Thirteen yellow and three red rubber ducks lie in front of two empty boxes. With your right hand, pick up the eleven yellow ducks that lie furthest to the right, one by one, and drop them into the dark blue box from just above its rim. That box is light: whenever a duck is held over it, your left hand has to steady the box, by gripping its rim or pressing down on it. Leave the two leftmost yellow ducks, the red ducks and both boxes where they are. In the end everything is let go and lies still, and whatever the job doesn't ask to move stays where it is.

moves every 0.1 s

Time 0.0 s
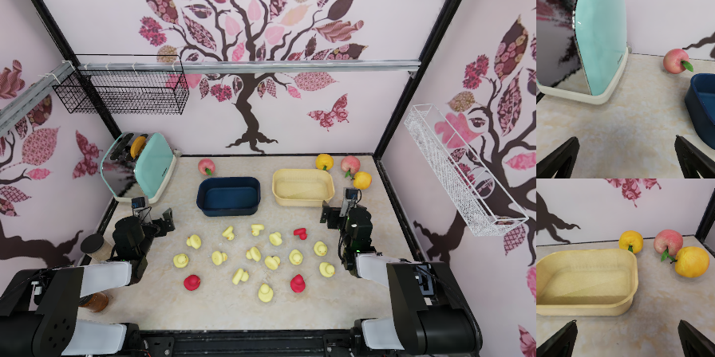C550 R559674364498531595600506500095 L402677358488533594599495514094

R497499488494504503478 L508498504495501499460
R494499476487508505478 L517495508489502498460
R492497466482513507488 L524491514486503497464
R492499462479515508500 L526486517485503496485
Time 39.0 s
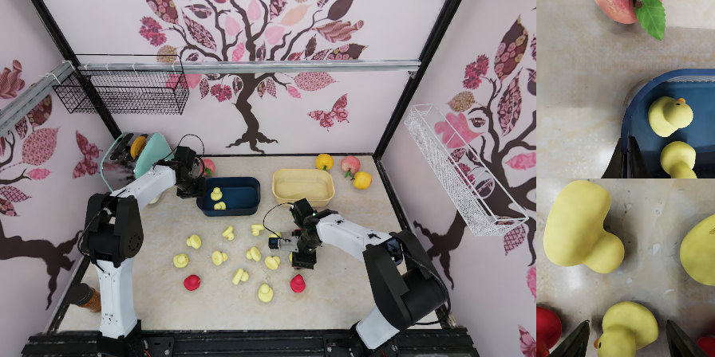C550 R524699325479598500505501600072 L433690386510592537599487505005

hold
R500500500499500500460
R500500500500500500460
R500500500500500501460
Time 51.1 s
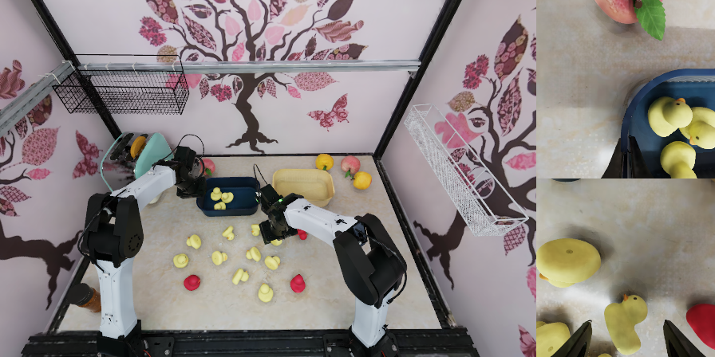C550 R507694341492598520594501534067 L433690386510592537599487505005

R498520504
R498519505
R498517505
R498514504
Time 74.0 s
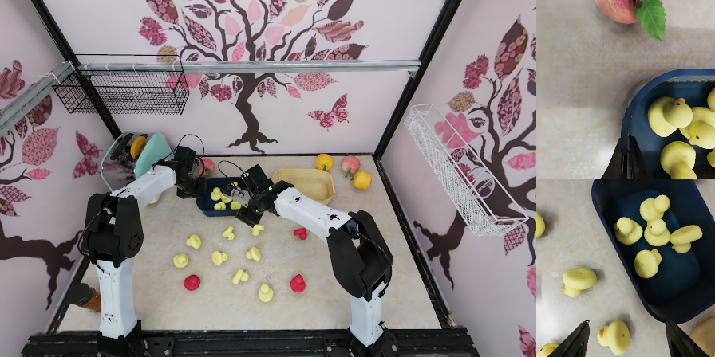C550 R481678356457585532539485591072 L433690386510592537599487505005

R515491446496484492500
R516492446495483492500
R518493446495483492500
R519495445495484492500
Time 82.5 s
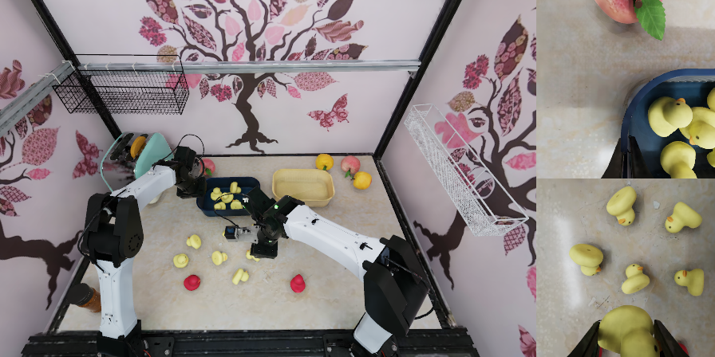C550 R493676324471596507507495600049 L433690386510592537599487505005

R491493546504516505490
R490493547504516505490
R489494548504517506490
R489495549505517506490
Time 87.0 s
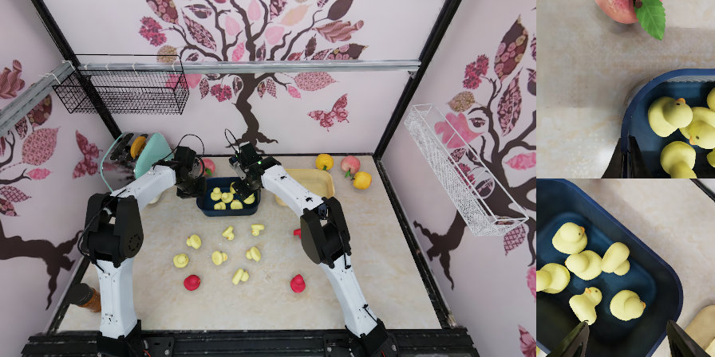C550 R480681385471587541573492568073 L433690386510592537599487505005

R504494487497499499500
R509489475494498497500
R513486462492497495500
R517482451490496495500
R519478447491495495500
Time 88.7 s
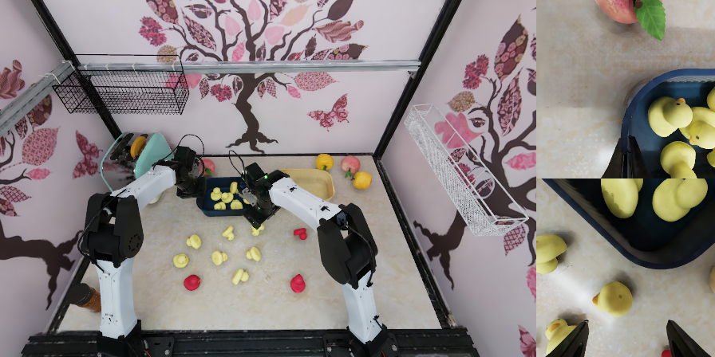C550 R494685353485597517569499573073 L433690386510592537599487505005

R501496481498496501500
R501495482498496501500
R501495481498496501500
R500495482498495501500
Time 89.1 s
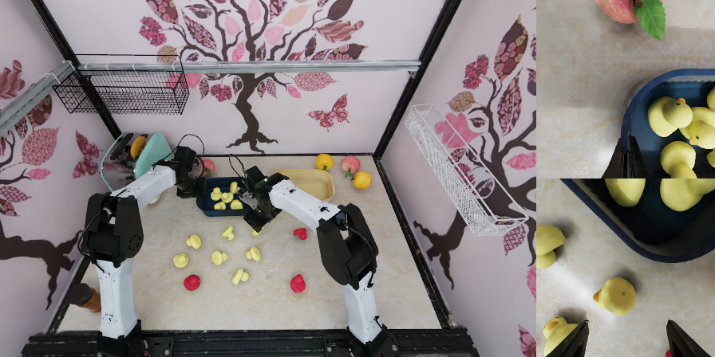C550 R494687351485598515568499573073 L433690386510592537599487505005

R500493483498496501500
R499491486499496501500
R499490487499496501500
R500490487499496501500
R500490487499496501500
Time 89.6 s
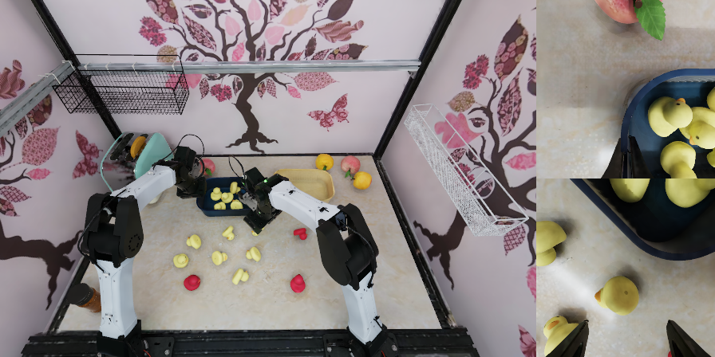C550 R494687350485598514568499573073 L433690386510592537599487505005

R500490487499496501500
R500490489499497501500
R501494491
R502499494
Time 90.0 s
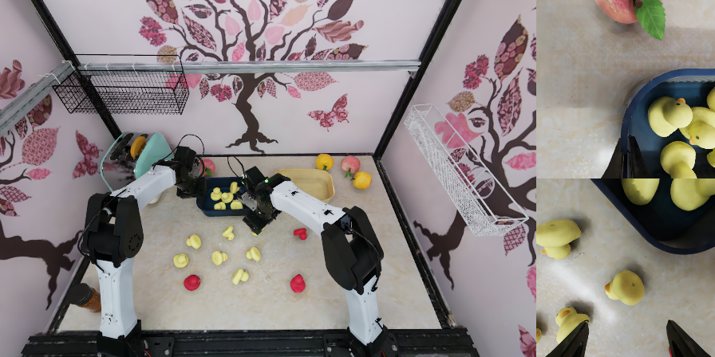C550 R494684348483598514566500575073 L433690386510592537599487505005

R502504496
R501503498
R500502500
hold
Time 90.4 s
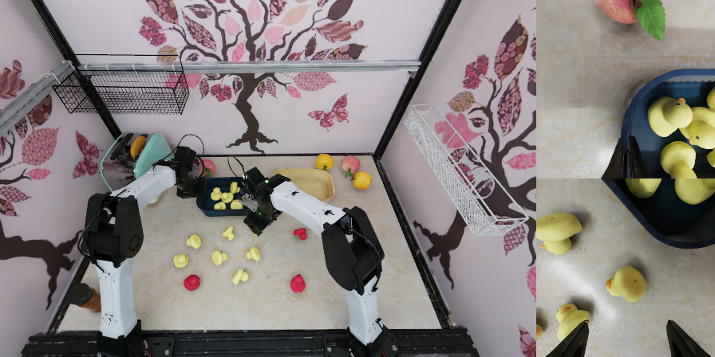C550 R494684347484598513566501575073 L433690386510592537599487505005

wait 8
R497511503
R494521505
R492529507
R493533506
R495530505
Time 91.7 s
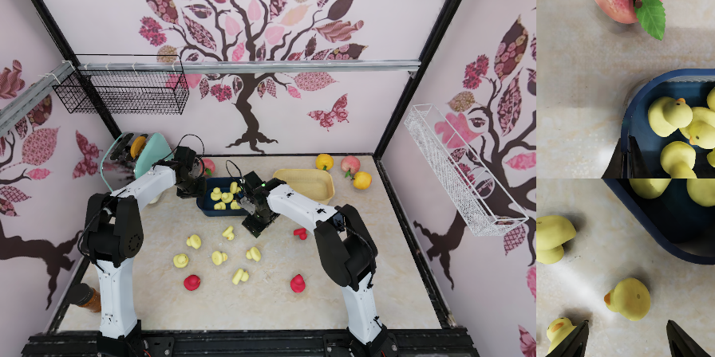C550 R492691348484598512565501576073 L433690386510592537599487505005

R496519504
R496515505
R497514504
R498517503
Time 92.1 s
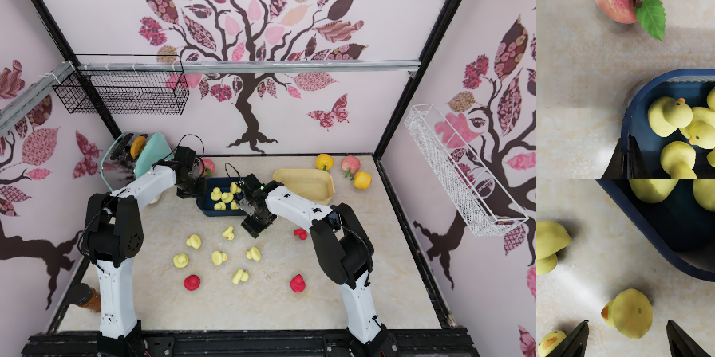C550 R491693349483598513565501576073 L433690386510592537599487505005

R499519501
R499518501
R499517501
R499515502
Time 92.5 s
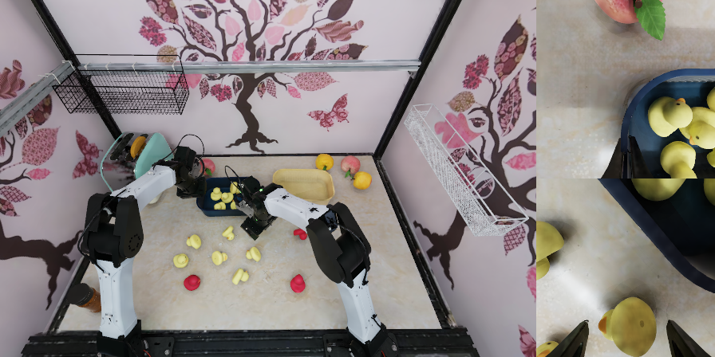C550 R491696350483598513565501576073 L433690386510592537599487505005

R500513501
R501511500
R501509500
R501509499
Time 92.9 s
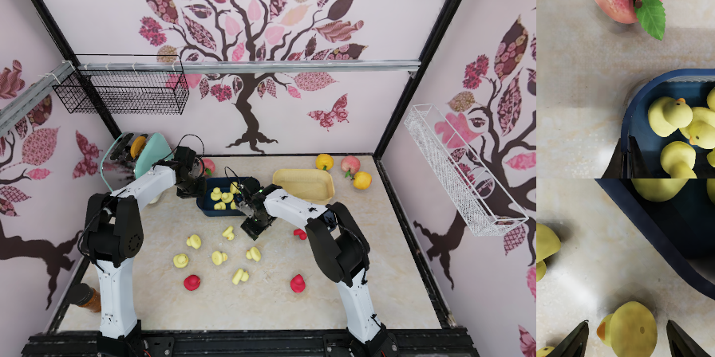C550 R490698350483598513565501576073 L433690386510592537599487505005

R501509499
R502509499
R502508499
R502505500
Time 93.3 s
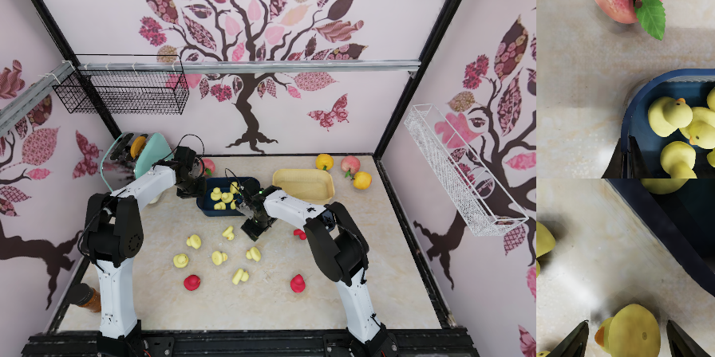C550 R491699350484598513565501576073 L433690386510592537599487505005

hold
hold
hold
R501500501500500500460
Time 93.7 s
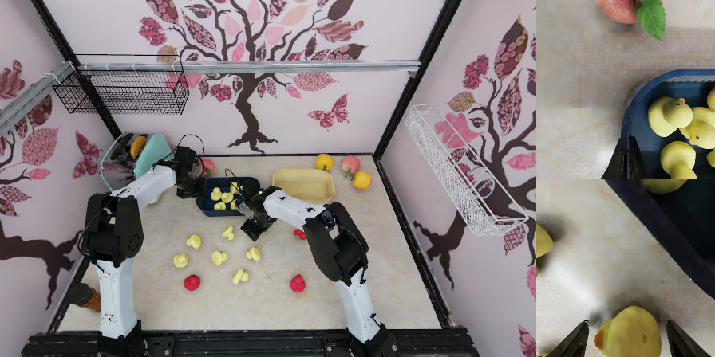C550 R491700350484598513565501576073 L433690386510592537599487505005

R501500500500500500460
R501500500500500500460
R501499500500500500460
R501499500500500500460
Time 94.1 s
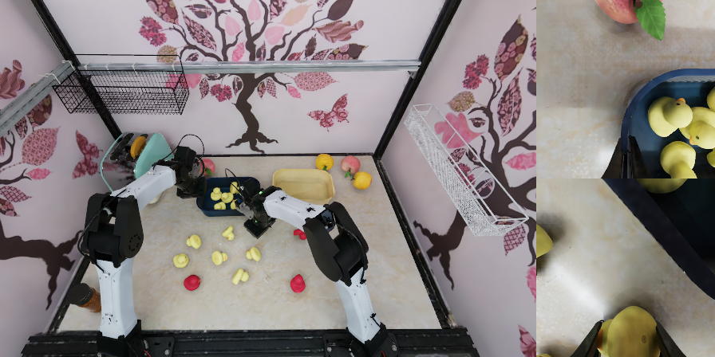C550 R491700350484598513566501576046 L433690386510592537599487505005

R500500500500500500460
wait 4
R500485500
R501471500
R499457504502500501490
R496445510506501504490
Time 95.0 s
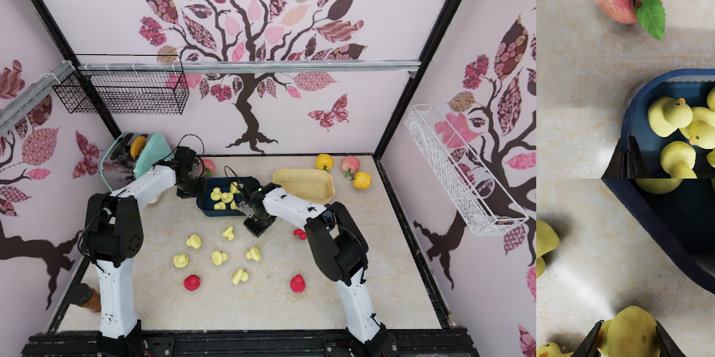C550 R491696350485598512566501576046 L433690386510592537599487505005

R494442517509502506490
R493441522512503508490
R491445531513504509490
R490451538514505509490
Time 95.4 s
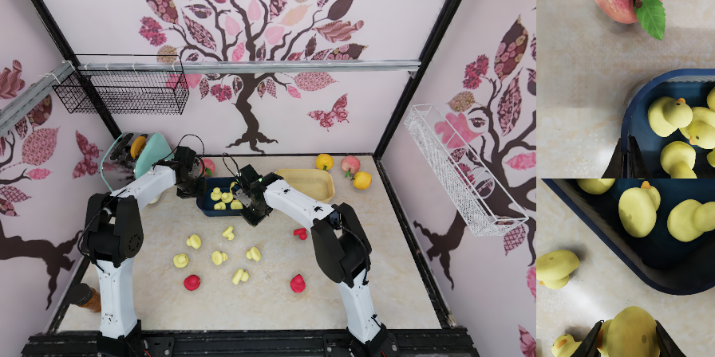C550 R487685356479596520567499575046 L433690386510592537599487505005

R490459544514505509490
R488469546514505509490
R487483548513505508490
R486493550513505508490
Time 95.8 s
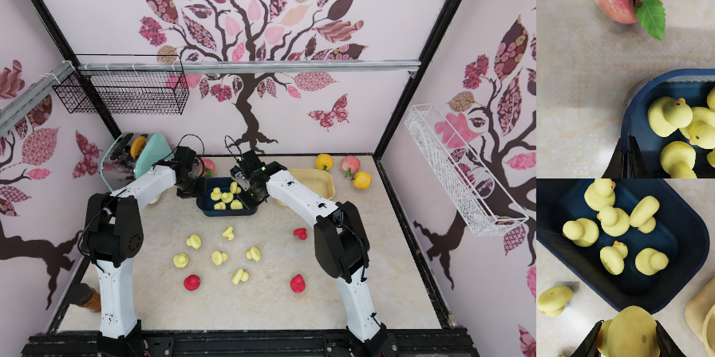C550 R484677368472591532570496571046 L433690386510592537599487505005

R485495551513505508490
R484491553515505509490
R487486541513504508490
R487486539513503508490
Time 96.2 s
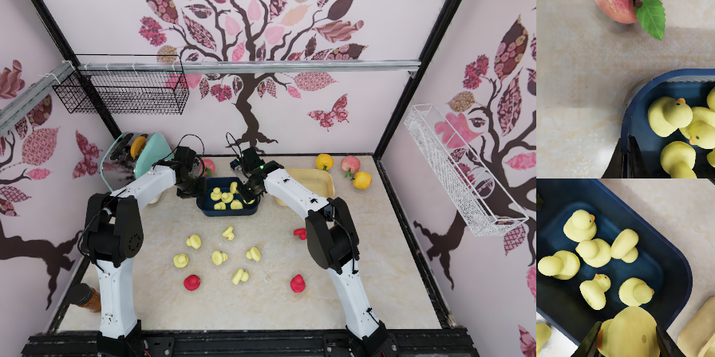C550 R481680380469586540573494568046 L433690386510592537599487505005

R488487537512503508490
R487489539513503508490
R491491531510503506490
R492491526509503505490
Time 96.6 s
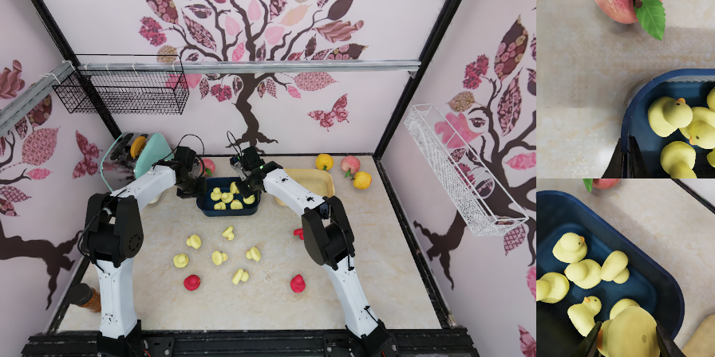C550 R478682387467582546574493567046 L433690386510592537599487505005

R492489525509503505490
R492489525510503506490
R493490523509503505490
R494491522508503505490
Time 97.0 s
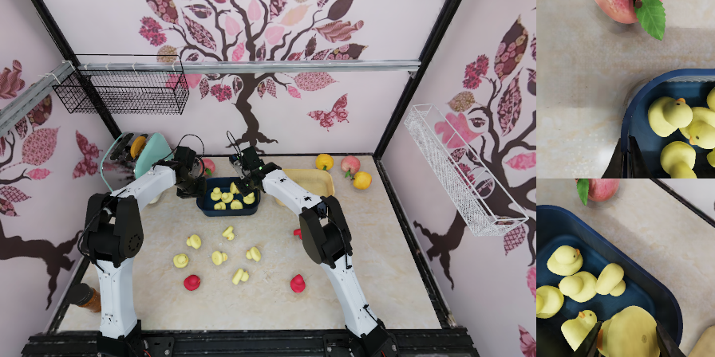C550 R477683390465580550575492566046 L433690386510592537599487505005

R495492521507502505490
R495492521507502505490
R495490521508502505490
R495487518508502505490
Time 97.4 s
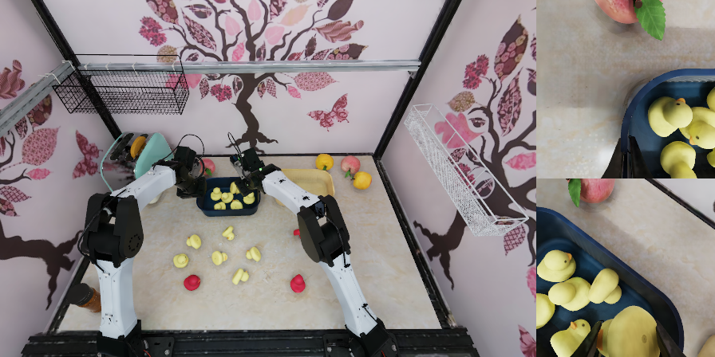C550 R476685393465578551576492565046 L433690386510592537599487505005

R495485515507502504490
R496486513506502503490
R497488511505502503490
R497488511505501503490
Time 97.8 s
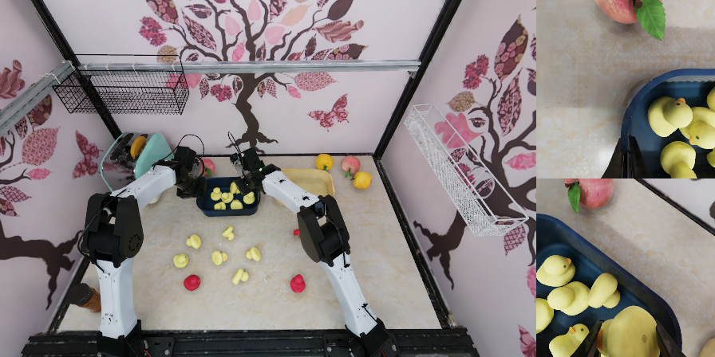C550 R476684394464577553576492564046 L433690386510592537599487505005

R497488511505501503490
R497489510504501502490
R498491507503501502490
R500496504
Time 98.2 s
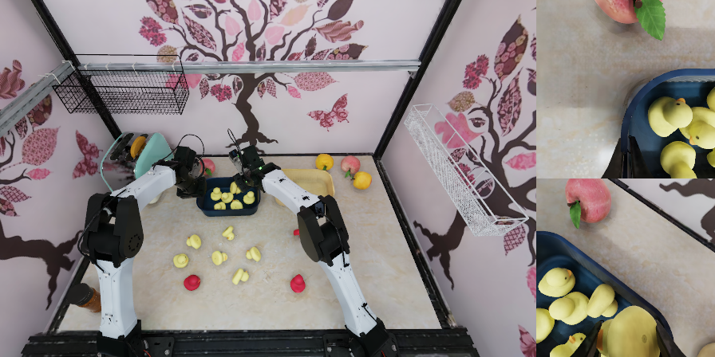C550 R475681397463574556577491563046 L433690386510592537599487505005

hold
R501502500
R501502499
R501502498
R501502498
R500502498
R501502498
R500502498
R501502498
R500502498
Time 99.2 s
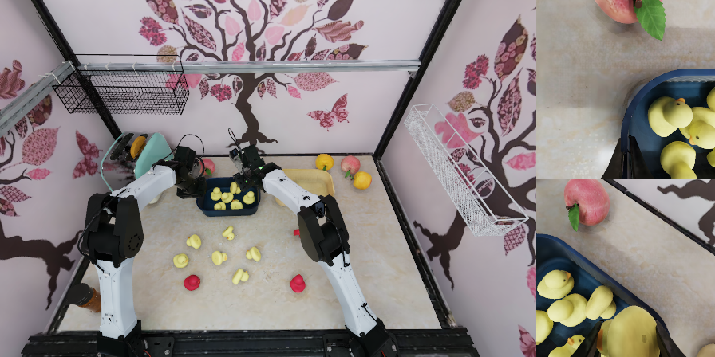C550 R475681397463574557577491563045 L433690386510592537599487505005

R501502498499500499523
R500502499499500499523
R500501499499500499521
hold
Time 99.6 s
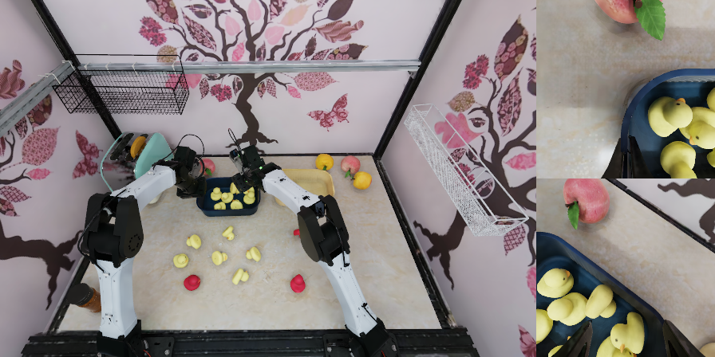C550 R475681397463574556577491563067 L433690386510592537599487505005

hold
hold
R499499501
R501493489499497499500
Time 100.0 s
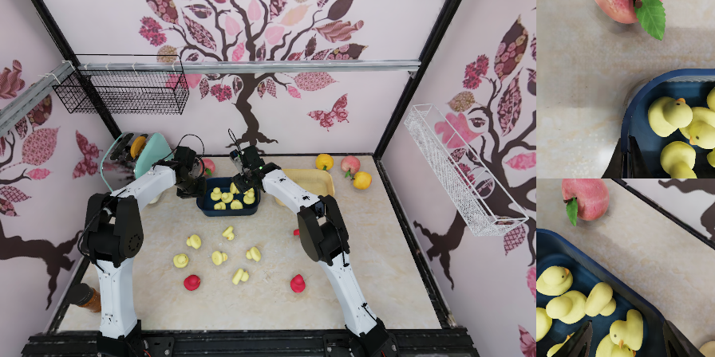C550 R476682396464575555577491563067 L433690386510592537599487505005

R503487477497495497500
R506485464495492495500
R509476457495490494500
R507468453497489495500
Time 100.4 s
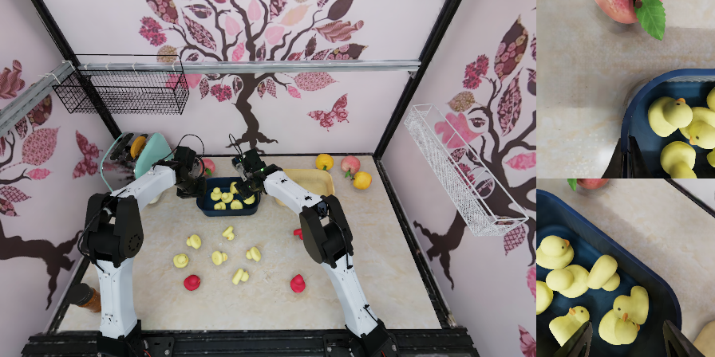C550 R480684389468581548575491566067 L433690386510592537599487505005

R503466452497487496500
R503473450496487496500
R504481449495487496500
R507487448494487495500
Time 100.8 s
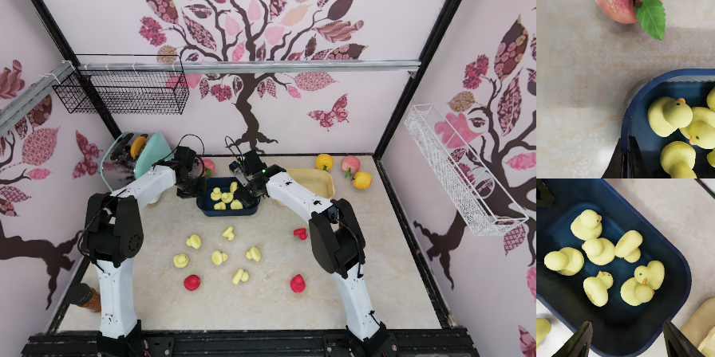C550 R482679376468585541568491573067 L433690386510592537599487505005

R507488448494487495500
R506486449494487495500
R507486449494487495500
R507487448494487495500
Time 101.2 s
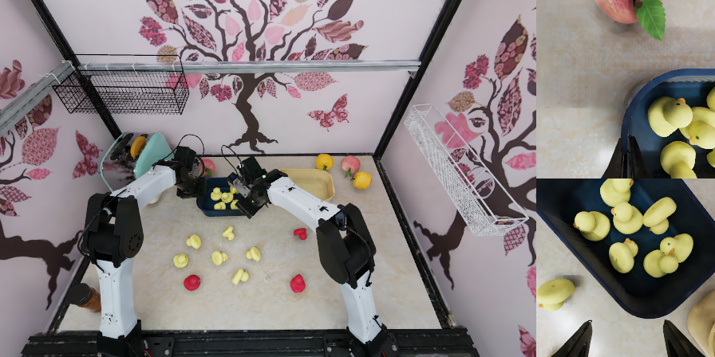C550 R484679364470590533562492578067 L433690386510592537599487505005

R508490447494488495500
R509492447493488495500
R509493447493488496500
R510495448493488496500
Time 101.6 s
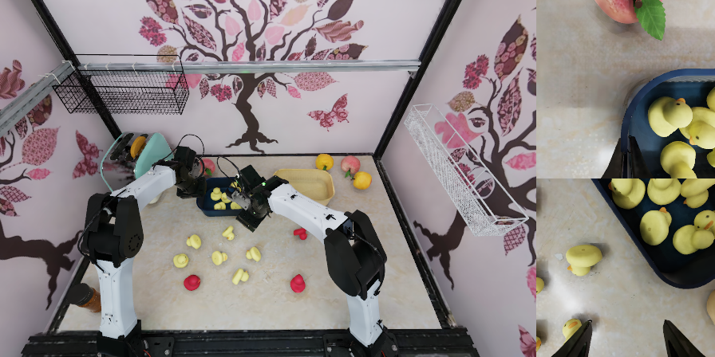C550 R486679349474594523553494585067 L433690386510592537599487505005

R510498448493488495500
R507496462495490497500
R506498465495490498500
R507499467496491498500
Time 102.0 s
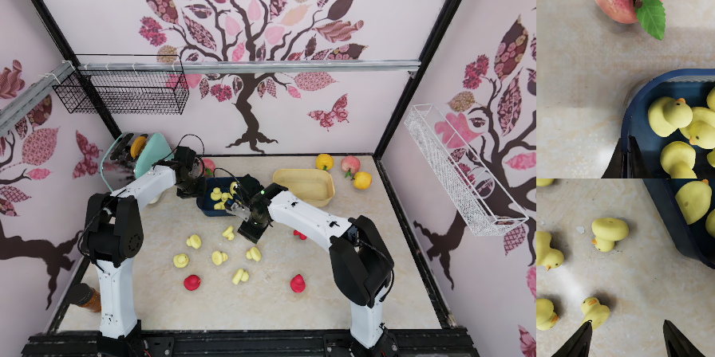C550 R488681339477596516547496588067 L433690386510592537599487505005

R508500465495491498500
R505496472497492499500
R504496477497493500500
R505498479497494500500
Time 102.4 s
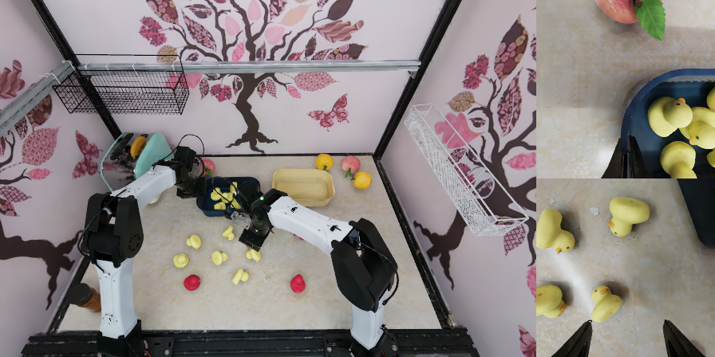C550 R489683334479597513543497590067 L433690386510592537599487505005

R505500478497494500500
R504499479497494500500
R503497481498494501500
R502496482498494501500
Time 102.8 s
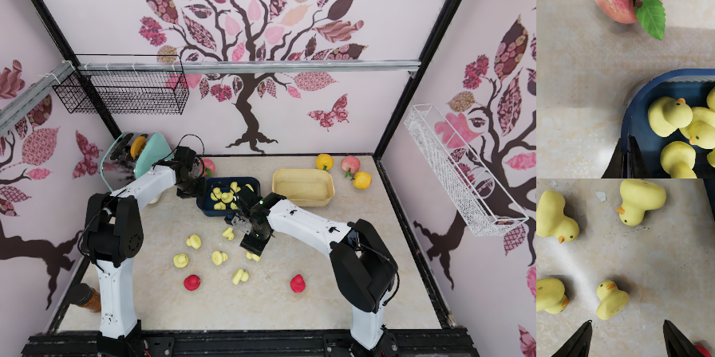C550 R491685331482598509541499591067 L433690386510592537599487505005

R502496482498494501500
R501495483498494501500
R502494485499495502500
R502493487499496502500
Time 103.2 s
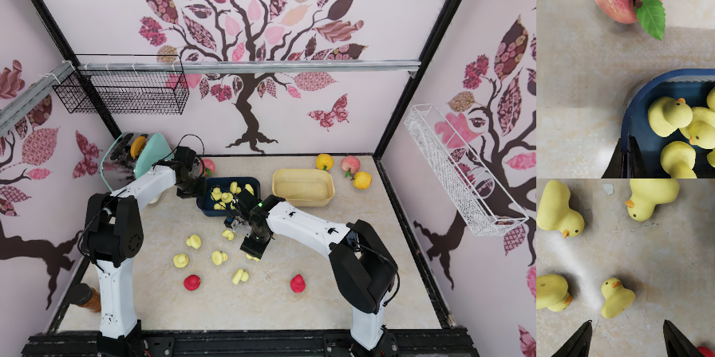C550 R491686329483598508539499592067 L433690386510592537599487505005

R502493488499496502500
R501491490499496503500
R500491490499496503500
R500491490499496503500
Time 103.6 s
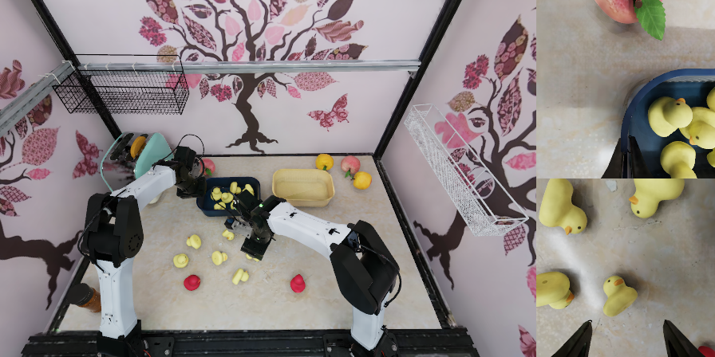C550 R491686328482598507538500592067 L433690386510592537599487505005

R500492492500497502500
R501496493
R501500495
R502503497
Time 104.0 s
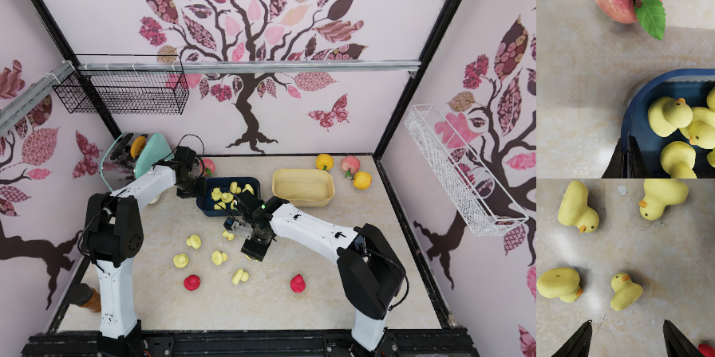C550 R491684326480598507536501593067 L433690386510592537599487505005

R501502499
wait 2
R499511501500500499496
R497522502
R497520502
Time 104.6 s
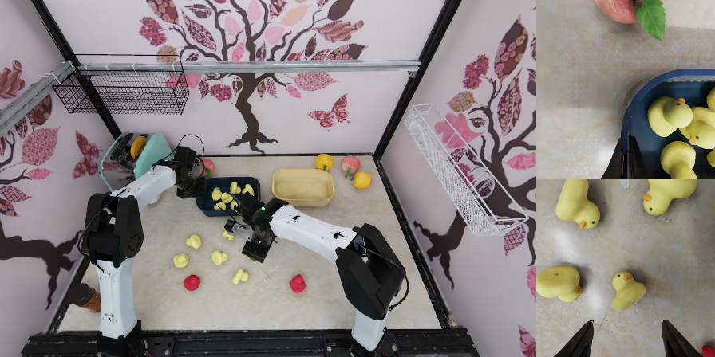C550 R491686325480598506535501594064 L433690386510592537599487505005

R495524504
R493524506
R493526507
R494521506
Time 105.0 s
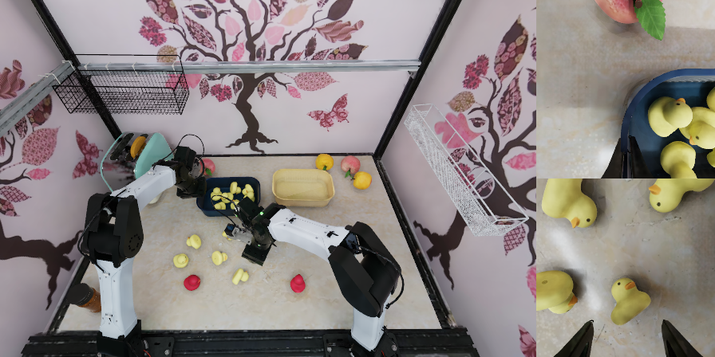C550 R491691325481598506535501594064 L433690386510592537599487505005

R494519506
R494516506
R495518505
R495519504
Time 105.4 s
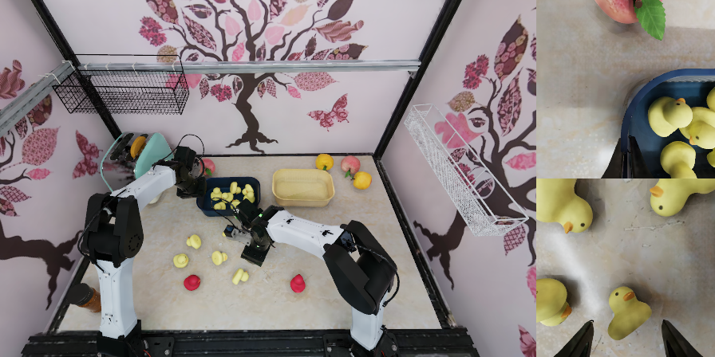C550 R490694326480598507535501594064 L433690386510592537599487505005

R496519504
R496518504
R497516504
R497513504
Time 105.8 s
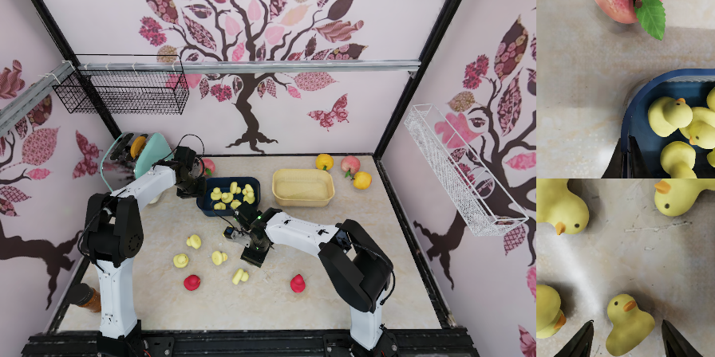C550 R489697326480598507534501594064 L433690386510592537599487505005

R498511503
R498510503
R498510503
R499510503
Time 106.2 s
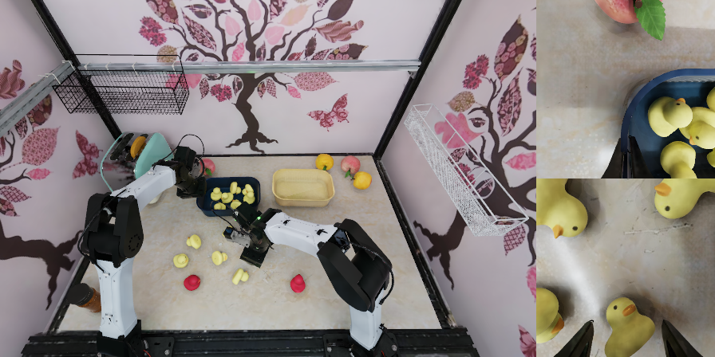C550 R489698327480598507534501594064 L433690386510592537599487505005

R499508502
R500504502
R500501502
hold
